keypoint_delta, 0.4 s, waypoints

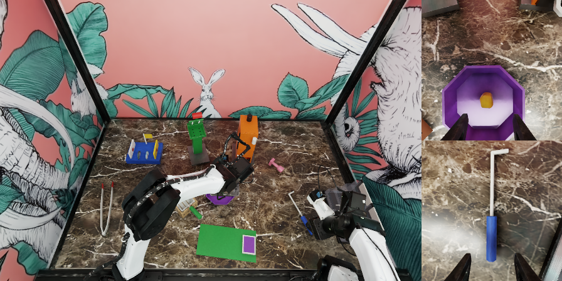R 383 827 309, -14 91 40, 95 0 32, 50. L 62 822 445, 1 91 42, 100 -1 -1, 51. Camera 887, 1 77 64, 100 -2 0

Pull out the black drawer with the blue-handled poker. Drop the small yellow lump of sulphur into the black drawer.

R500500500504500501496500499 L498501499492502499501500499
